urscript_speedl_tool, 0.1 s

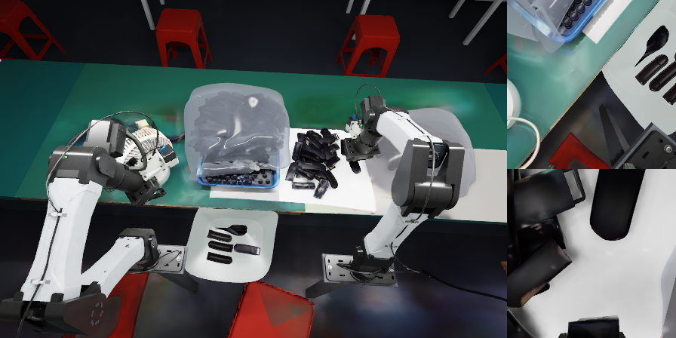R 350 771 488, 0 99 12, 99 -1 10, 27. L -236 631 304, 32 91 25, 62 0 -79, 41. Camera 842, 2 87 50, 100 -2 0

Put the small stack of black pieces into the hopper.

speedl(in_tool([-0.088, -0.103, -0.020, 0.06, -0.03, -0.32]), a=5) # right
rq_move(195) # right
speedl(in_tool([0.000, 0.000, 0.000, 0.00, 0.00, 0.00]), a=5) # left
rq_move(141) # left
